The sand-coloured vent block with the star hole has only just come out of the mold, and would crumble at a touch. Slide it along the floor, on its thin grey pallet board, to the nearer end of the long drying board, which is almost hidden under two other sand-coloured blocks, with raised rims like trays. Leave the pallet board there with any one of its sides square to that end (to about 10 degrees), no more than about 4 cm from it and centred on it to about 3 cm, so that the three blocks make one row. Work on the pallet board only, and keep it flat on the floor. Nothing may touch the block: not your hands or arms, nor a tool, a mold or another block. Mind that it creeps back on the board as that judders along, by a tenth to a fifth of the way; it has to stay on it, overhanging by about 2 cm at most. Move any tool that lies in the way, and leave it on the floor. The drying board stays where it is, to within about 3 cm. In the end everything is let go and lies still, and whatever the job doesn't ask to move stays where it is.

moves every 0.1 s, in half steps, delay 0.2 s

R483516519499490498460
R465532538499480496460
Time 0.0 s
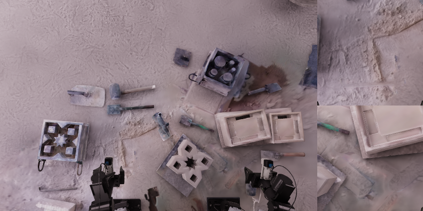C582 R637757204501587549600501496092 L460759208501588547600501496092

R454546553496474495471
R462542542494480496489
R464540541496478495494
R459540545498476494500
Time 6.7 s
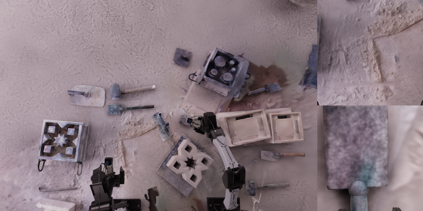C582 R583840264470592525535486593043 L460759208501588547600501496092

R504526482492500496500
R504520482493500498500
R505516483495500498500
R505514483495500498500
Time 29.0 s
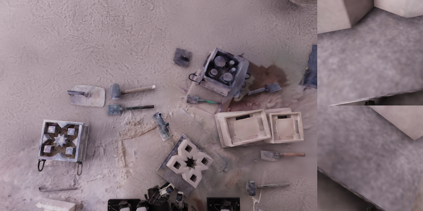C582 R560838149534572560593466489000 L537838168557563553567502426000

R527496526502504493500 L541496525
R527496526502506493500 L541496525
R525496527503506490500 L541496525
R525496527503506490500 L541496525
R529496528503506490500 L541496525
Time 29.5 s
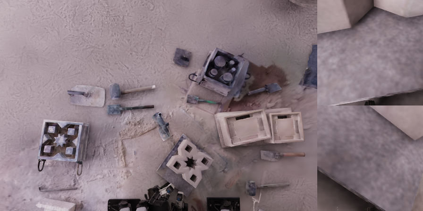C582 R560838149533573560593466489000 L537838168557563553567502426000

R529498528503506490500 L541496525
R529498528503506490500 L541496525
R529496528503506490500 L541496525
R529496528503506490500 L541496525
R529496528503506490500 L541496525
R529498528503506490500 L541496525
R500500500500500500500 L500500500500500500500
hold
L493502494
L492502495
R508500504502504493500 L495502498497498499500
R513500506504506488500 L501502497494496496500
R526496525510506481500 L507498502495496493500
R539492543515504477500 L513494506495496493500
R552488560520500473500 L514490510497494492500
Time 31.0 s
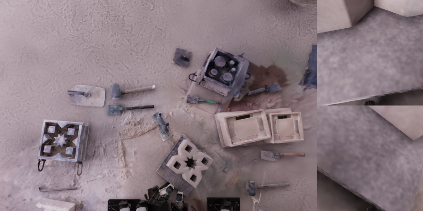C582 R560838149535572560593464488000 L537838168557563553567502426000

R564484576526500467500 L522484513498494490500
R573482588527498469500 L538484529498496490500
R584480601528498466500 L555482544498496490500
R571484583524498472500 L544486533499496492500
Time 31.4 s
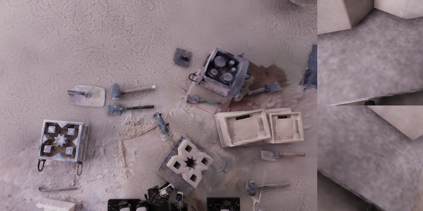C582 R561838149536571560592464487000 L537838168557562553567502426000

R560488570522500473500 L536488523497496492500
R552490560521502475500 L528492517497496492500
R549490557519502476500 L524492514497496492500
R542492551518502479500 L521494511497496492500
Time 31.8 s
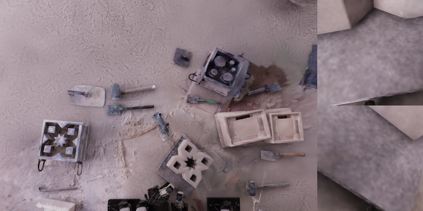C582 R560838149535572560593465488000 L537838168557563553567502426000

R537492544514502480500 L518496508496496495500
R533494539513502483500 L517496506496496495500
R530494536511502483500 L515498505497498497500
R529496532511504483500 L512498504495498498500
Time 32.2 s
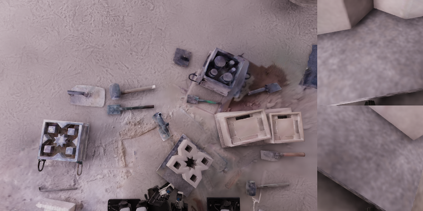C582 R560838149535572560593465488000 L537838168558562553567502426000

R527498526510504486500 L511500502495498498500
R523498523507504489500 L509500501495498498500
R523498523507502489500 L508500499495498498500
R523498523507502489500 L509500501495498498500
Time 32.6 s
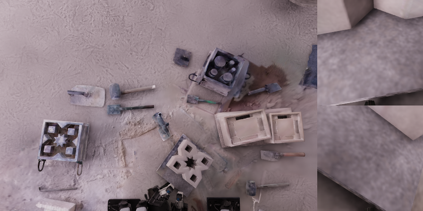C582 R560838149536572560593464488000 L537838168558562553567502426000

R525498523507502489500 L509500501495498498500
R523498523507502489500 L509500501495498498500
R525498523507502489500 L509500501495498498500
R523498523507502489500 L509500501495498498500
R525498523507502489500 L509500501
R525498523507502489500 L509500501495498498500
R525498523507502489500 L509500501495498498500
R525498523507502489500 L509500501
R525498523507502489500 L509500501
R525498523507502489500 L509500501
R523498523507502489500 L509500501
R525498523507502489500 L509500501495498498500
R539496543516502479500 L519490510495494493500
R556494565525502469500 L527480522497492491500
R574490586532500459500 L540472534499488485500
R588484606538496452500 L553462546500484483500
R595484614541494449500 L557458550501484480500
R593484613541494449500 L557458550501484480500
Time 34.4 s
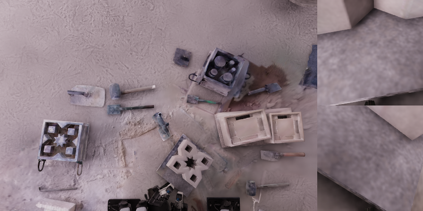C582 R561838149537571560592463487000 L537838168557562553567502426000

R592484611538494452500 L555460550501484480500
R500500500500500500500 L500500500500500500500
R500500500500500500500 L500500500500500500500
R511498513 L505496507
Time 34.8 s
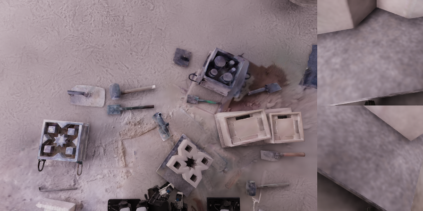C582 R561838149538569562592462486000 L536838168556563554568502427000

R509500507 L505498507
R509500507 L506498504
R514500510499502496500 L512498504497502497500
R517502511 L517500506493506494500
R535500521500504487500 L526488514495502491500
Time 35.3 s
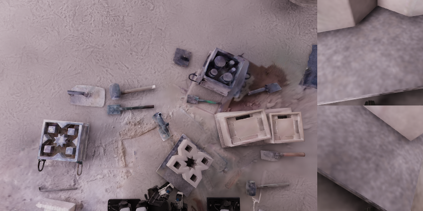C582 R561838149538569562592462486000 L536838168556562554568503427000

R554500531502504478500 L531478521498498490500
R568498539506506470500 L541466530499494485500
R586498547510508462500 L550456537501490480500
R602496556511508455500 L560446546502488478500
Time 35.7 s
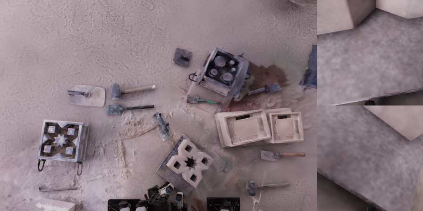C582 R561838149538569562592462486000 L537838169558562554567502426000

R620492565514510446500 L569436555505484473500
R638490573516510439500 L577424565508482469500
R635490572516510439500 L577426565508482469500
R635490572516510439500 L577426565508482469500
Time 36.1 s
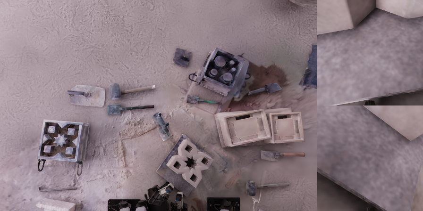C582 R561838149538569562592462486000 L537838169558562553567502426000

R633490572516510439500 L577426563508482469500
R633490572516510439500 L577426563508482469500
R635490572516510439500 L577426565507482468500
R635490572516510439500 L577426563507482468500
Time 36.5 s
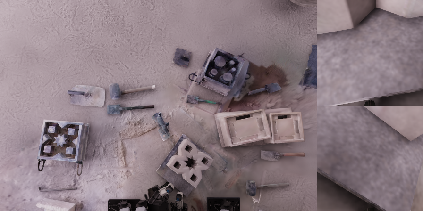C582 R561838149538569562592462486000 L537838169557563553567502426000

R633490572516510439500 L577426563508482469500
R635490572516510439500 L577426563508482469500
R634490570516510439500 L577426563507482468500
R633490572516510439500 L577426565509482467500
R635490572516510439500 L577426563507482468500
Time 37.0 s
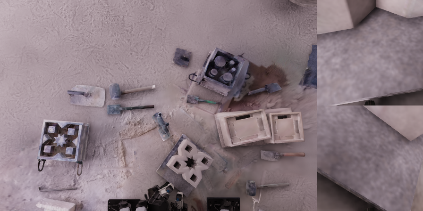C582 R561838149538569562591462486000 L537838169557563553567502426000

R633490571516510439500 L577428563508482469500
R500500500500500500500 L500500500500500500500
L500500500500500500500
R498500501 L512496510500496494500
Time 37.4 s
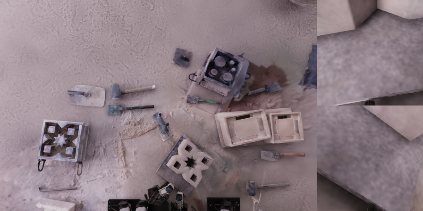C582 R561838149538569562591462486000 L536838168557562554567503426000

L513500506
L510500505
L508500504
L507500502
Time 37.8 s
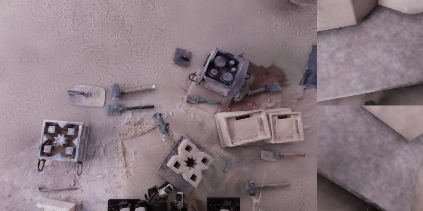C582 R561838149539568562591461486000 L535838168557561554567503426000

L507500502
L507500502
L507500502
L507500502
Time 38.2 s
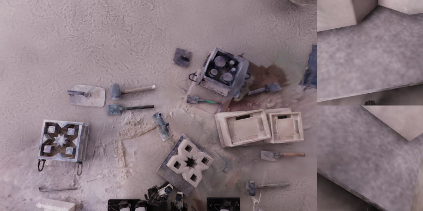C582 R561838149540568562591460485000 L535838168557561554567503426000

L505498502
L504500500
hold
hold
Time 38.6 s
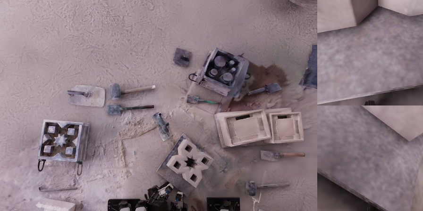C582 R561838149540567562591460485000 L536838169557561554567503426000

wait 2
R504500500498502501500 L509498501495500498500
R506500498494502502500 L515498501492502496500
R507500502 L516498503494504496500
R510500505 L517498505495504498500
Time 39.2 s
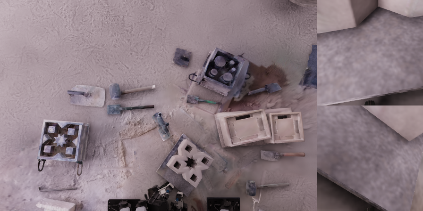C582 R561838149540567562591460485000 L536838169557562554568502426000

R535498521499502492500 L520494508496502495500
R563496537504502482500 L525490510497500492500
R583492551509504473500 L528486513497500492500
R586492554510504471500 L529486515499498492500
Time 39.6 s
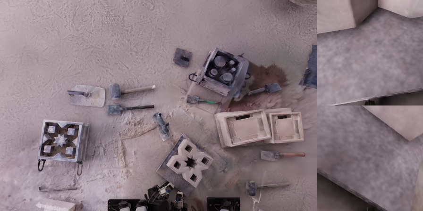C582 R561838149539568562591461486000 L537838169557562553568501426000

R610490568515506460500 L547466530503494484500
R635488584517506449500 L564448547507490478500
R633488583519506448500 L563448545505490479500
R632488581519506448500 L563448545506490476500
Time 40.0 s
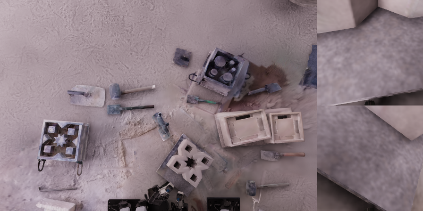C582 R561838149537570561592463487000 L537838169557563553568500426000

R632488581519504448500 L563450545506490476500
R500500500500500500500 L500500500500500500500
hold
R498500501
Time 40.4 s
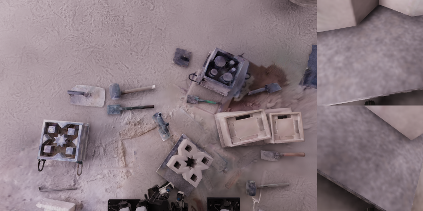C582 R561838149537571560592464487000 L536838169556565552568500427000

L497504497
R503500503 L497504497
R503500503 L497504497
R503500503 L497504497
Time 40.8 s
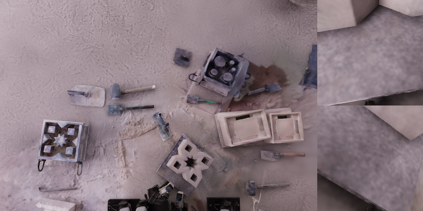C582 R561838149538570561591462486000 L536838169556564552568500427000

R503500503 L495504498
R513500512 L503502497500504500500
R525500521 L509502497504508499500
R549498540505500490500 L517494505504504494500
R569494555510500481500 L525486510506502493500
R595492572516500468500 L532478518505498492500
